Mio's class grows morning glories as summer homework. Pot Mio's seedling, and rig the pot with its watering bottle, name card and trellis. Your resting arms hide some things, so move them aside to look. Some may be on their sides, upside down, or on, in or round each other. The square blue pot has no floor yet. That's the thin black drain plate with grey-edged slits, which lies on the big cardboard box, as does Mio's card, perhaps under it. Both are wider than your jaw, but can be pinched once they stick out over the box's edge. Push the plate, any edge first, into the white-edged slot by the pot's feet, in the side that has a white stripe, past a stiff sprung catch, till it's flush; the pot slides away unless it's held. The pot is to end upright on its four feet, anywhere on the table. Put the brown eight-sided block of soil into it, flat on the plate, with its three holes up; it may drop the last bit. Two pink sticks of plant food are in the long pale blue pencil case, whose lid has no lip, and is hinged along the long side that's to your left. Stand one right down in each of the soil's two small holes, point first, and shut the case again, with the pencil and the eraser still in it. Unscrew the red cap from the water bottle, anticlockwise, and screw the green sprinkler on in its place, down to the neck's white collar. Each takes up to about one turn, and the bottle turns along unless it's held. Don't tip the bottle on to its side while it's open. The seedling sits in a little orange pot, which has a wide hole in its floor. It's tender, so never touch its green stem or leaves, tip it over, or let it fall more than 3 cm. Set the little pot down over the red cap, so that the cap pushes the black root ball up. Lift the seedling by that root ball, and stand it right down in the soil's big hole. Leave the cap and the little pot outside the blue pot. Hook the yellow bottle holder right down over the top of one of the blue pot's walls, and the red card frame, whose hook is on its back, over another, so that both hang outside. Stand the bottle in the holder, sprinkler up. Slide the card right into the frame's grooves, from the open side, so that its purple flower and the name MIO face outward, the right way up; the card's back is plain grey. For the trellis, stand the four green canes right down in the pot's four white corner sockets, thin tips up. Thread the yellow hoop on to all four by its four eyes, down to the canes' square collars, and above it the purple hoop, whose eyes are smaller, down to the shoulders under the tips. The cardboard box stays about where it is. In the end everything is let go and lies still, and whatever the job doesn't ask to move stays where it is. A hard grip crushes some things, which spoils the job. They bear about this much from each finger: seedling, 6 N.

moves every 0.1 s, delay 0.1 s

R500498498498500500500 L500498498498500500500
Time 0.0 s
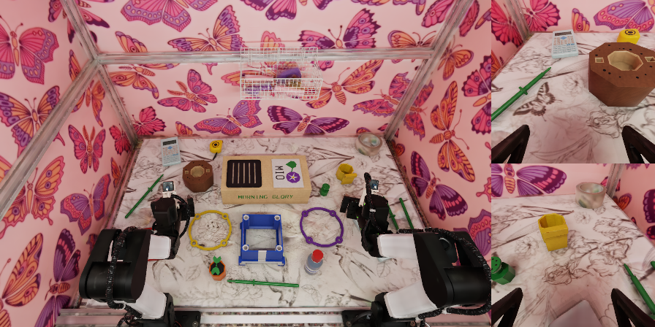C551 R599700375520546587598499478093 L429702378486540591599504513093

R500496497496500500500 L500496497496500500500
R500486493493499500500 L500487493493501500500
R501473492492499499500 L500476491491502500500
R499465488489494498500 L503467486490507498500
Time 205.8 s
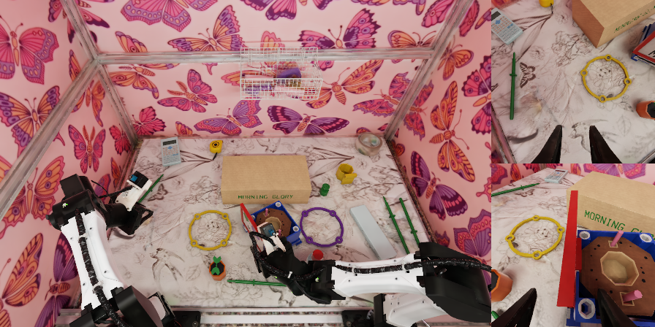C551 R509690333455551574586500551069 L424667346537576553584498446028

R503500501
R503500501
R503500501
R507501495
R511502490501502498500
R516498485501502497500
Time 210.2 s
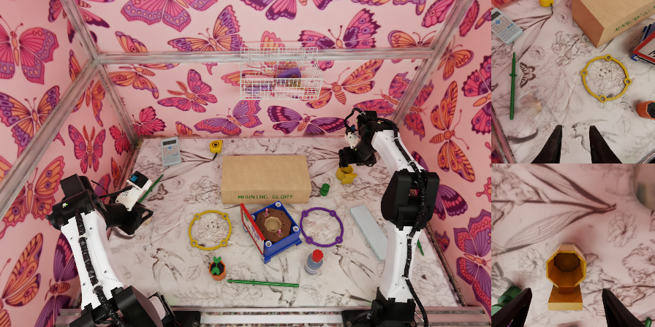C551 R598697411499597525599498510074 L424667346537576553584498446028

R499500497
R499499498
R500499498
hold
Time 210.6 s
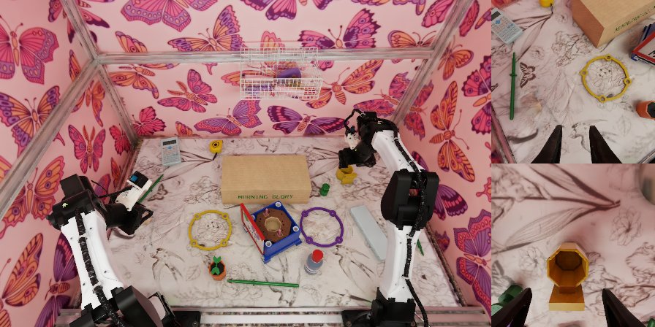C551 R598698410497597524599500511074 L424667346537576553584498446028

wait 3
R500498500
R500498500
R500497501
R500497501
R500496501
R500497501
R500500504
R500504506502500500500
R498513510503499500500
R497522514503499500500
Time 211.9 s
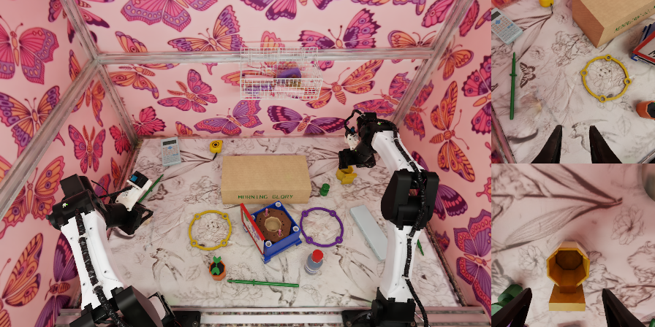C551 R598698410497597523599500511074 L424667346537576553584498446028

R497529514
R497534514
R496535508499499500500
R496532504497499500500
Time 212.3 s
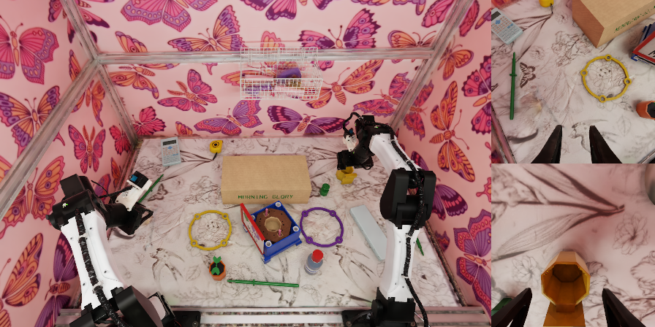C551 R598704413497597526599500511074 L424667346537576553584498446028

R496522503
R497515503
R497511503
R497510503
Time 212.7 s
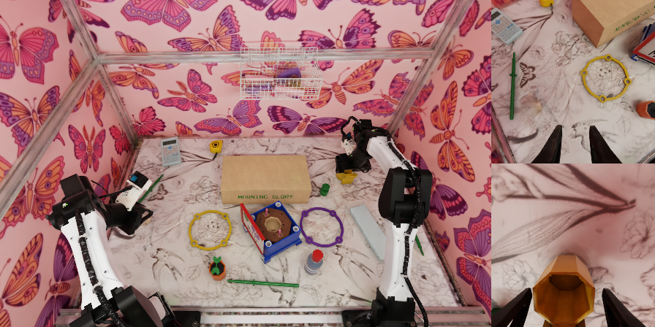C551 R598708413497597524599500511074 L424667346537576553584498446028

R497511502
R498511502
R499510502
R499507501
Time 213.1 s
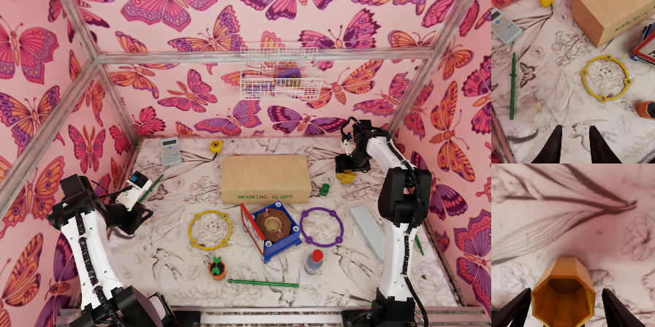C551 R598709413497597524599500511074 L424667346537576553584498446028

R499503501
R499499501
R499498501
R499498501
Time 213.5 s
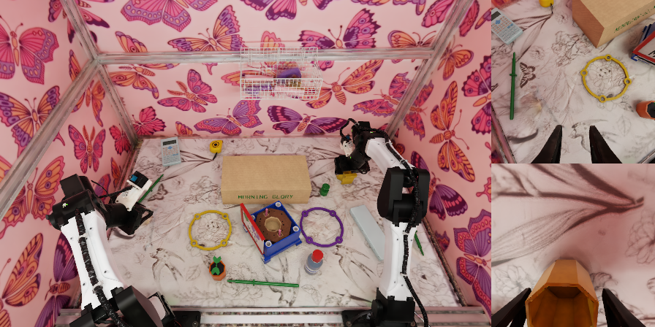C551 R598711413497597523599500511074 L424667346537576553584498446028

R499498500
R499498500
R499498500
R499498500
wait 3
R500498500500500500460
R500498500500500500460
R500498500500500500460
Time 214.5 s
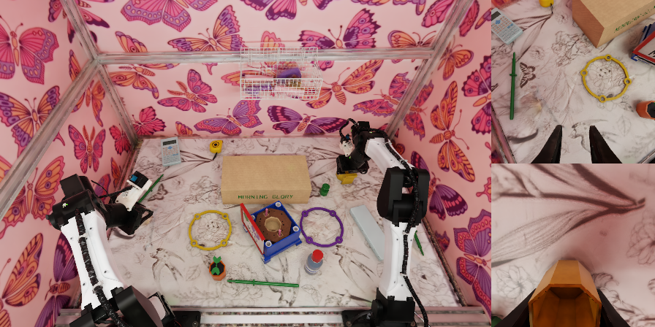C551 R598711413497597523599500511055 L424667346537576553584498446028

R500498500500500500460
R500498500500500500460
R500498500500500500460
R500493498
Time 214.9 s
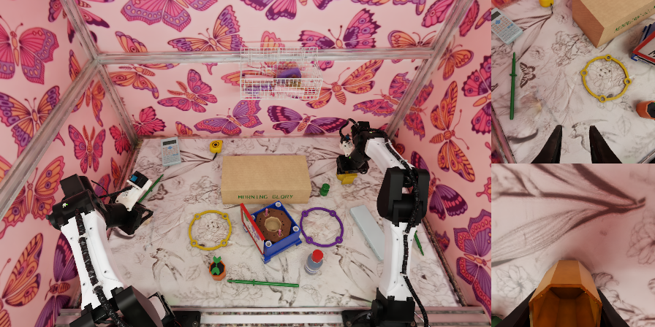C551 R598711413497597523599500511055 L424667346537576553584498446028

R500488496499500500490
R497475493500503500490
R494462490501506500490
R484446484506513500490
R477430480511519500490
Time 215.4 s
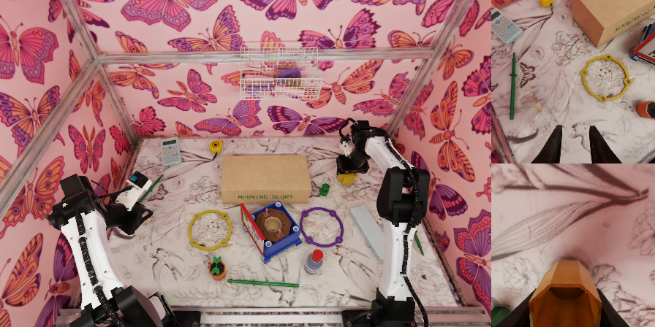C551 R596708411497598520600501509055 L424667346537576553584498446028

R471422471513525502490
R469424465512528504490
R471432460510531506490
R473439458508533508490
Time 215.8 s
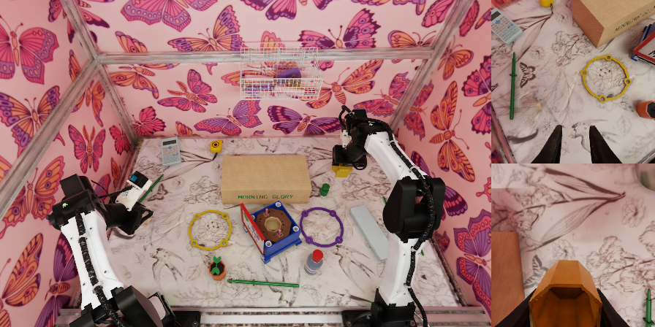C551 R586687404499595532600503494055 L424667346537576553584498446028

R474441457508533509490
R475440457509534510490
R476440457510534512490
R477438459511534513490
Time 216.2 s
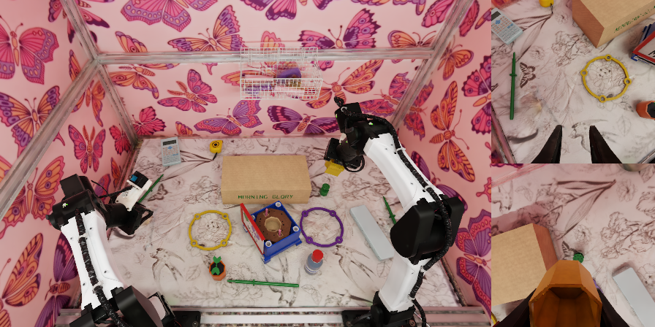C551 R572665389500591541593514467055 L424667346537576553584498446028

R478445465511533513490
R480454469510532513490
R483482474506530510490
R485504479502528507490
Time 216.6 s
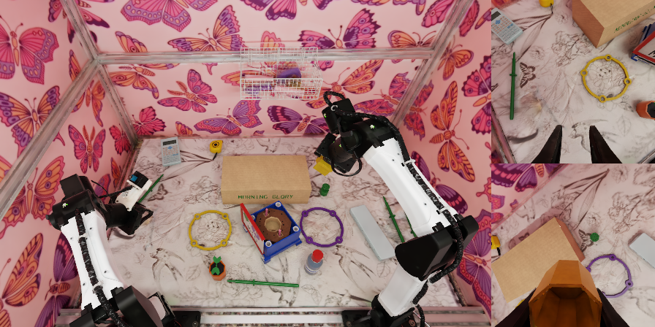C551 R560650377500587548579530447055 L424667346537576553584498446028

R488532484497525502490
R489553487493522499490
R490568488489520496490
R488574491489519495490
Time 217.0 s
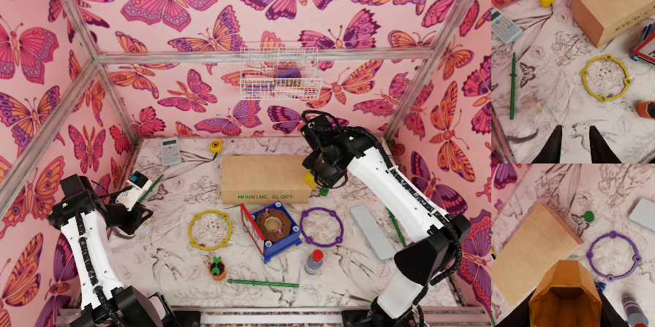C551 R554658369505590543568528432055 L424667346537576553584498446028

R487579492488518494490
R487580490487517493490
R490568491489515494490
R492559491491513495490
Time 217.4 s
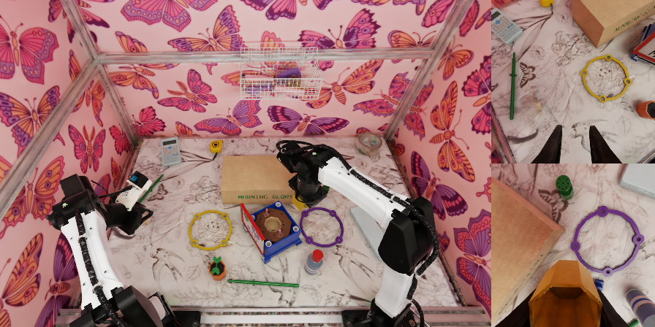C551 R547684364517596523558510419055 L424667346537576553584498446028

R498542492494511496490
R501530493495508496490
R504518495497506496490
R505512496498504496490
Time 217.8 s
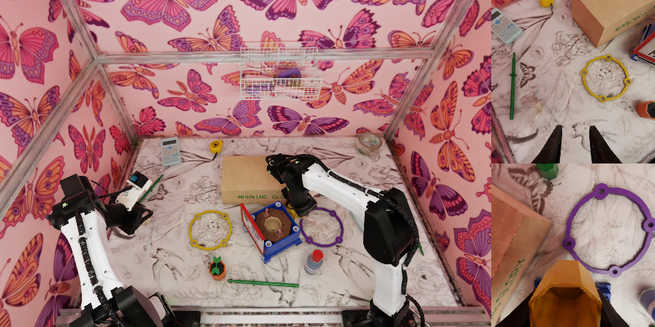C551 R545695362520597516551503414055 L424667346537576553584498446028

R505509496498503497490
R506508496498502497490
R506508496498501497490
R506508496498501496490
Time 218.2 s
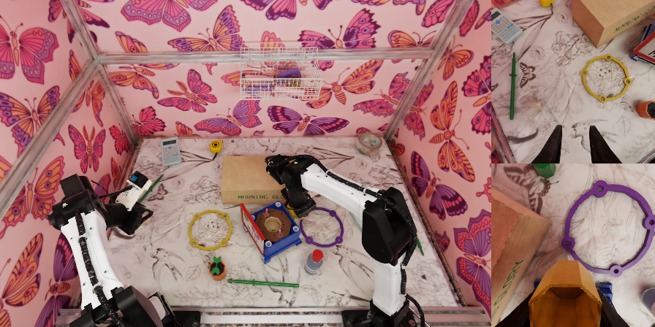C551 R544696362521597515549503413055 L424667346537576553584498446028

R506507496498501496490
R505505497499501497490
R505503498
R504500499
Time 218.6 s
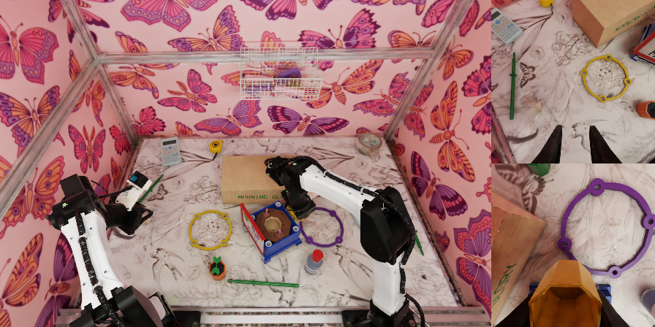C551 R545698361522597513548501412055 L424667346537576553584498446028

R502498500
R502498501
R501498501
R501498500
